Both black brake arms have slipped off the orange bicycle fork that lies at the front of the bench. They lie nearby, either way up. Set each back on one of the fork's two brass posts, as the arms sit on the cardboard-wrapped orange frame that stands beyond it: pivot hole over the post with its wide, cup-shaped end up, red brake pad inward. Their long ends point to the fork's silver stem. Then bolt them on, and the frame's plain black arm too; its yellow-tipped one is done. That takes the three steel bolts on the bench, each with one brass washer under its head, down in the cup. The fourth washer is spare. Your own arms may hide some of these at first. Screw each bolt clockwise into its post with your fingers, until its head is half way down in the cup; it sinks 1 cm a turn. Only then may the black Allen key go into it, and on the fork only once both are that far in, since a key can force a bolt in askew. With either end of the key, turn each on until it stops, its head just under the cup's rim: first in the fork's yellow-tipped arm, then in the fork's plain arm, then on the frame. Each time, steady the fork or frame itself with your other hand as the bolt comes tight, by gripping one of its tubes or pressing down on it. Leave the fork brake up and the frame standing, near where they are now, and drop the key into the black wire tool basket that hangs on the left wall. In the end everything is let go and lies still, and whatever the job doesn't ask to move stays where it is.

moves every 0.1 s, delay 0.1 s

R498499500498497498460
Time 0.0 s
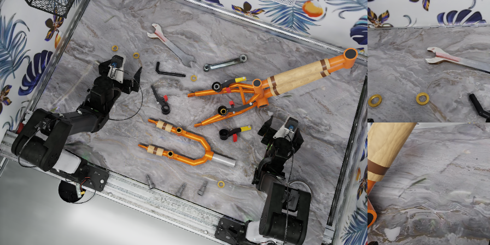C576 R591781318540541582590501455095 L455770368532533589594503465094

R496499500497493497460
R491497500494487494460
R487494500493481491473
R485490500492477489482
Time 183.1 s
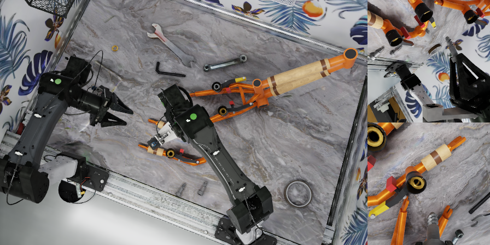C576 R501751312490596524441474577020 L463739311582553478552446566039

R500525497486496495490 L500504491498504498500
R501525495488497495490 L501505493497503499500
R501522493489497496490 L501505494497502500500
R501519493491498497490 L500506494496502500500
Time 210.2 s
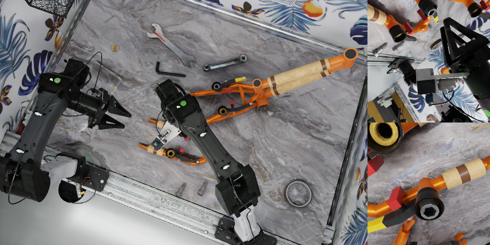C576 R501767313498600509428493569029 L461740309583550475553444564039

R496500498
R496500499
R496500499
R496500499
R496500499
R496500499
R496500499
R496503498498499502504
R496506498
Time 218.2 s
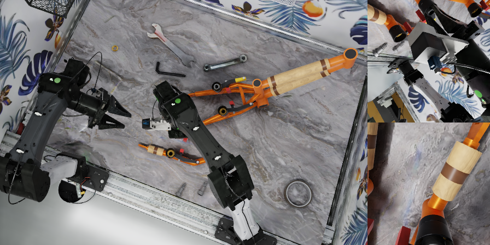C576 R500778312500600499496501600021 L461740309583550475553444564039

R501497500499555499507
R501497500500534499500
R501496499500518499500
R501496499500510499500
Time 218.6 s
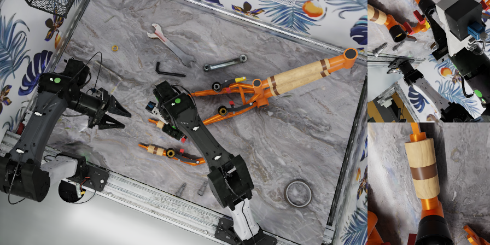C576 R500778312500600500552500585021 L461740309583550475553444564039

R501496499500506499500
R501496499500503500500
R501496499
R501496499
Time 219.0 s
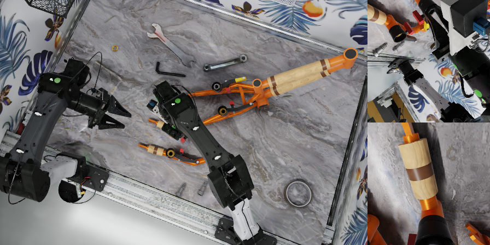C576 R500778312500600500557500582021 L461740309583550475553444564039

R501496499
R501496499
R501497499
R501497499
R501497499
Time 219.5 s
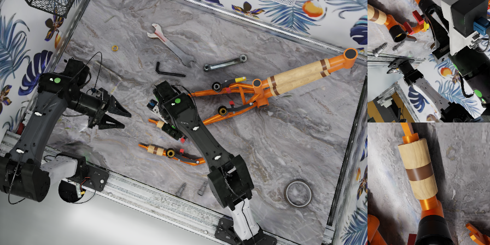C576 R500778312500600500557500582021 L461740309583550475553444564039

R501497499500501499514
R501497499499501499508
R501498499500500500505
R501498502
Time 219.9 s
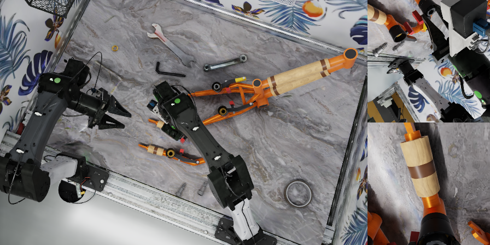C576 R500777311501600498558501582030 L461740309583550475553444564039

R500498504
R500498504
R500498504
R500490505
R500483505503499502500
R499473507507499504500
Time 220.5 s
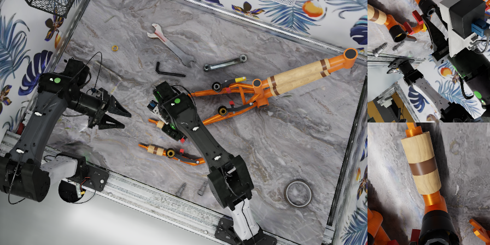C576 R500777311501600498558501581029 L461740309583550475553444564039

R499465509511499506500
R499467508511499506500
R499472508510499505500
R500483507507499503500
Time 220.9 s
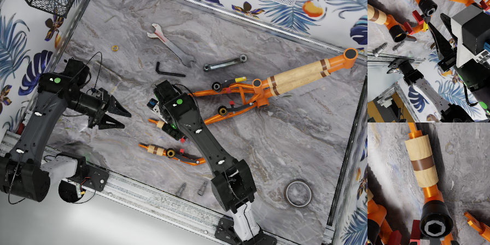C576 R500772311499600501558500581029 L461740309583550475553444564039

R500492506505499502500
R500494506504499502500
R500493506504499502500
R500492507504499502500
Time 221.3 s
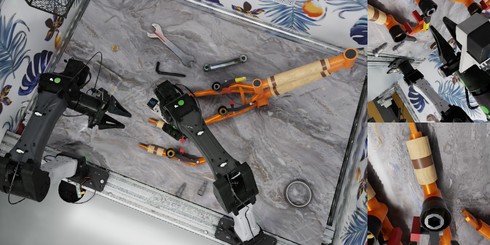C576 R500770311498600503558499581029 L461740309583550475553444564039

R500492507505499502500
R499492507505499502500
R500492507505499502500
R500492507504499502500
R500492507504499502500
R500492507505499502500
R508484507507496501511 L505503495502502502491
R517477506508492500511 L511506491503505504491
R528467506511488498507 L517510486506507507494
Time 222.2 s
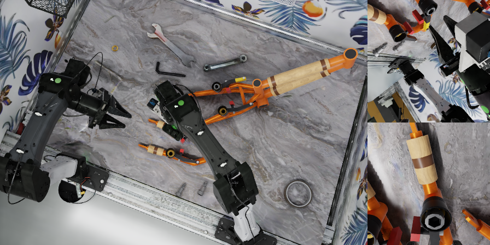C576 R501770310498600503557499582036 L462740308582551474554444563033

R535459507513486497500 L519515485507507509500
R541457506514485496500 L520517487509507511500
R532468505511487496500 L514514496507503509500
R532471504510486494500 L515514498508502509500
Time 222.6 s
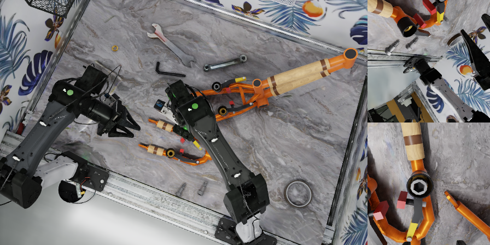C576 R508762311497599510549493587040 L468742301575557467565445553030

R533471504510485493500 L517516496509502509500
R539468503511484493500 L521517491510505510500
R532471503510488495500 L515513496508503507500
R533468503511487495500 L516513499509502507500
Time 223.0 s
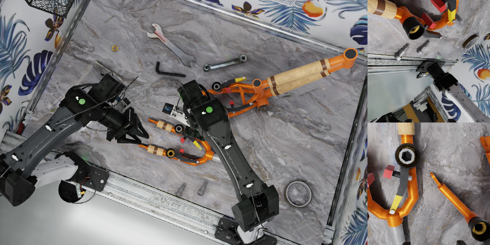C576 R518753310500599517536485592040 L474746295566566464575448541030

R534469503511485494500 L518515499510503508500
R538467502511484493500 L523516493511506509500
R531472502510487494500 L519511499509503507500
R531470502510487494500 L521508502511502506500
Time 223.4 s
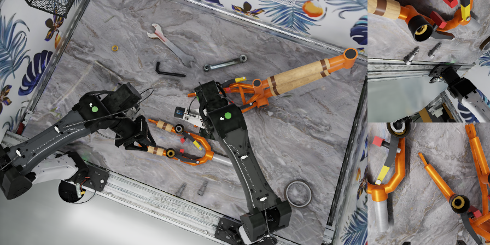C576 R527745310501597524524477594040 L479751290556573462582453531030

R533470501510485493500 L523507501512503505500
R538466501511484492500 L527509496513505506500
R531470501510487494500 L521507499510503504500
R530468501511486494500 L522507501511503505500
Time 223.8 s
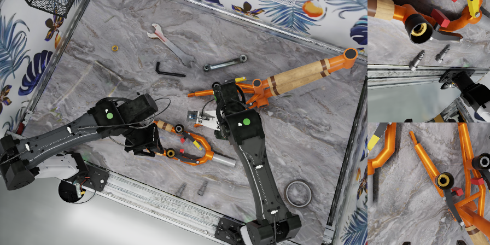C576 R537739310502595530512470595040 L485754286547580464588457520030

R530467502511485494500 L523507499511504505500
R534462503513483494500 L528509495512506506500
R527465503512487495500 L521507497510504505500
R514473503510489497500 L524509496512505506500
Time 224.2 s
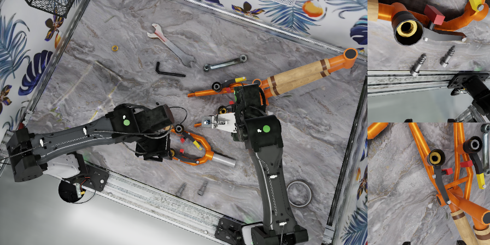C576 R547732309503593535500465594040 L491757283539586466592462509030

R503482503507492498500 L528511492514507507500
R501487503505495499500 L525511493512506507500
R502487504506497499500 L525514491512507509500
R502487504506498500500 L525515491513508510500
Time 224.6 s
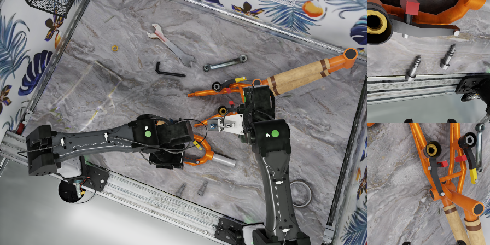C576 R549730309503593538494463593040 L499760277529591470595468496030

R502487505506499500500 L522512494513506508500
R502487505506499500500 L522515489513509509500
R502487505506499500500 L522515490514510511500
R502487505506499500500 L520512494513508509500
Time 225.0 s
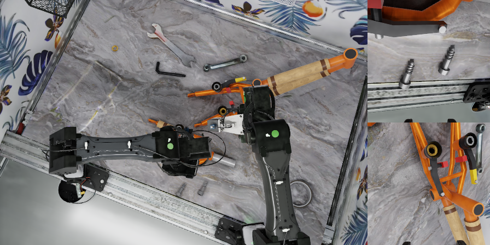C576 R549730309502593538493463593040 L507764272518595476596477484030

R502487505506499500500 L521516491514510510500
R502487505506499500500 L517516491514511512500
R502487505506499500500 L517514493513509510500
R501488504506499500500 L511519495512509510500
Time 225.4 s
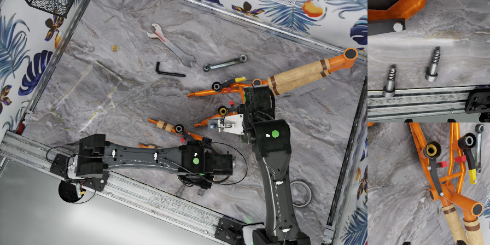C576 R549729309502592538493462592040 L518767266509598483595487472030

R501491503505499500500 L502520499511507510500
R501493503504500500500 L504518501510506508500
R500495503 L502515503508504506500
R500497503 L499514504507503504500
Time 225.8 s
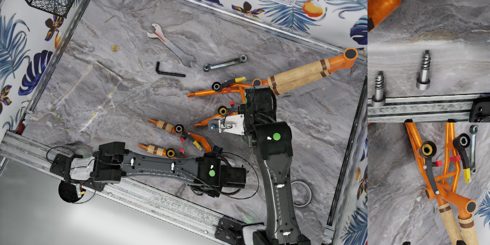C576 R549727309502591541491460591040 L521773263501599489594495465030

R500497503 L498513506506502503500
R501497503 L498514506505502502500
R501497503 L498517505505502502500
R501497503 L498520504505502502500
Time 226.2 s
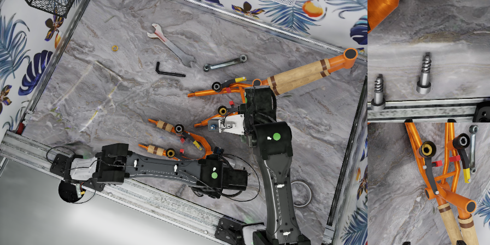C576 R549727309502591541491459591040 L521774263499600490593497464030

R501497503 L499519504505501502500
R501498502 L500519504504501501500
L500517504504501501500
L500514505504501502500
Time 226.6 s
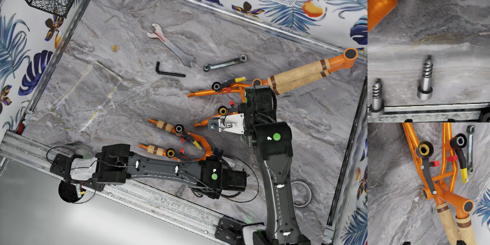C576 R549727310502591542492458591040 L521777263499600491593497464030

L500511505504501501500
L500510505504501501500
L500509505504501501500
L499509505504501502500
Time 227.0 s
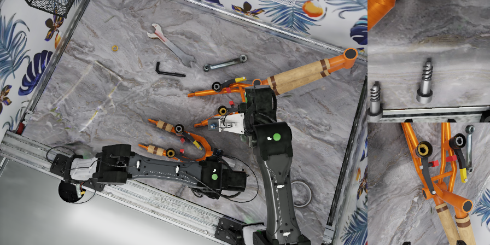C576 R549727310502591542492458590040 L521778263499600491593497464030

L499509505504501502500
L499509505504501502500
L499509505504501502500
L499509505504501502500
L499509505504501502500
L499508504504501502500
L499504503503501501500
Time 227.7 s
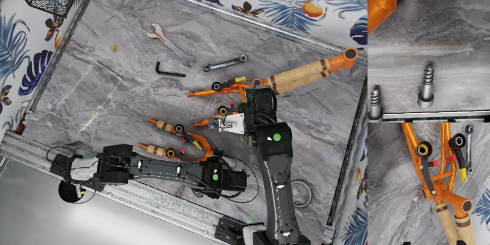C576 R549727310502590543492458590040 L521779263498600492593499464030

hold
hold
hold
L500504500
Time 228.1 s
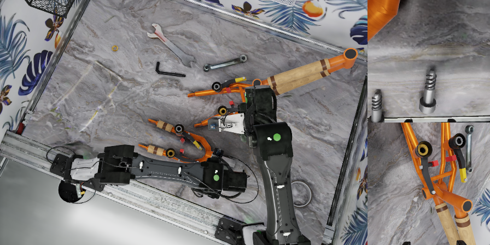C576 R549727310502590543492458590040 L521781264497600494593500463030

L500508500500502500500
L500516499500504500500
L500521499500505500500
L501523499500505500500
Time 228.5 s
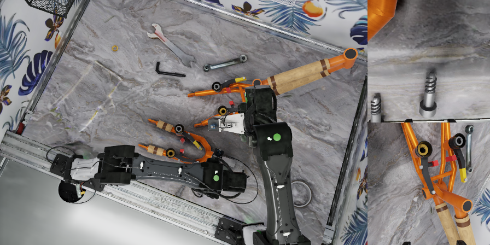C576 R549727310502590543492458590040 L521783264497600494592500461030

L502516499500503499500
L503513499
L502511499500502498500
L502512499
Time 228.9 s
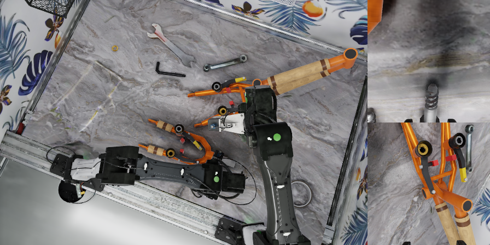C576 R549727310502590543492458590040 L521787264497600494591500458030

L501512499
L502511499
L501512499
L500512499
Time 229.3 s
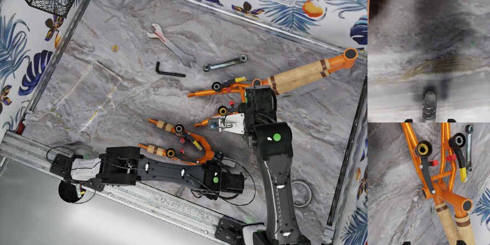C576 R549727310502590543492458590040 L521790263498600494590499457030

L500509499
L500506500
L500504500
L499504500
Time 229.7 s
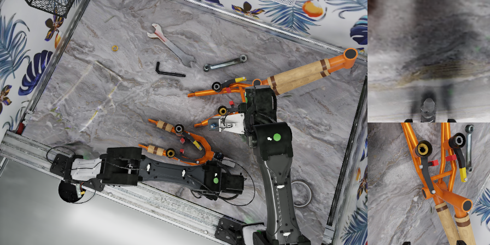C576 R549727310502590543492458590040 L521791263498600494590499457030

L499504500
L499504500
L498504500
L498504500
L498504500
L499503500
L499503500
L499503500
L499503500
L499503500
L499503500
L499502500
hold
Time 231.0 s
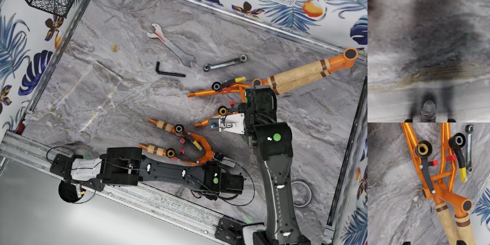C576 R549727310502590543492458590040 L521792263498600494590499457030

hold
hold
hold
L499501500500501501470
L500501500500501501470
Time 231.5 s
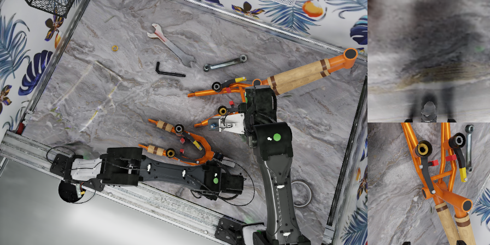C576 R549727310502590543492458590040 L521792263498600494590499457021

L500500500500500500488
L500500500500500500488
L500500500500500500488
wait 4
L500493500
L500487500
L497473501
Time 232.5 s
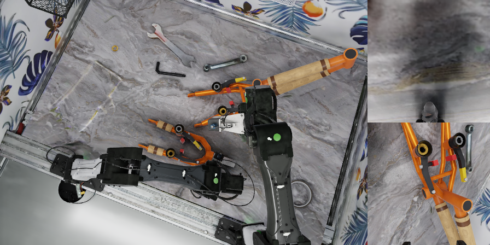C576 R549727310502590543492458590040 L521792263498600494590500457012

L496459502498499500490
L488451505495495498490
L479446508491492496490
L477450507490491495490
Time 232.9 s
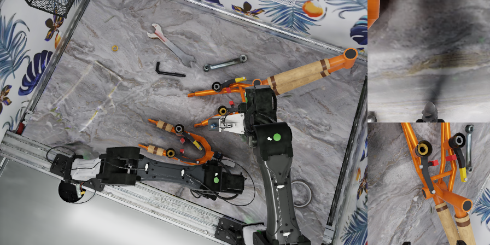C576 R549727310502590543492458590040 L518787263496600494590501457012

R500496497501502502500 L473453511488488495490
R499493495502504503500 L472459512487486495490
R499490493503505504500 L469463511486486496490
R495486486505510508500 L471459511484485494490
